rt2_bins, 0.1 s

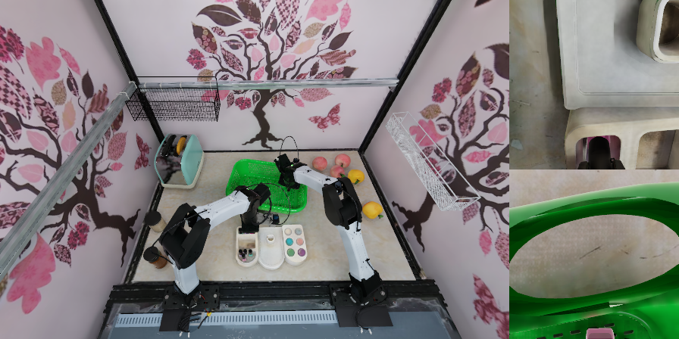R 500 -118 26, 45 -18 -88, -37 -93 0, 35. L 237 83 64, -1 -4 -100, -100 -1 1, 14. Camera -132 65 887, 64 0 -76, -1 -100 -1

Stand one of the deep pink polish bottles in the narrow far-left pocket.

0 128 128 128 128 128 128 159 128 128 128 128 128 128 255
